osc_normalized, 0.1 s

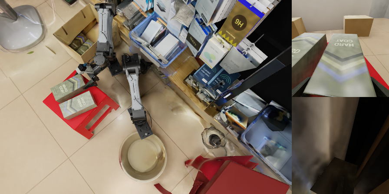R 266 147 43, 94 9 -33, 30 24 92, 0. L -214 95 326, -96 -20 -19, -20 98 -1, 91. Camera -43 -405 1304, 12 25 -96, 90 -43 0

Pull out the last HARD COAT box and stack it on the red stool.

[0.019, -0.019, 0.004, -0.012, -0.007, -0.040, 1.00, -0.003, 0.000, 0.000, 0.000, 0.000, 0.000, -0.99]
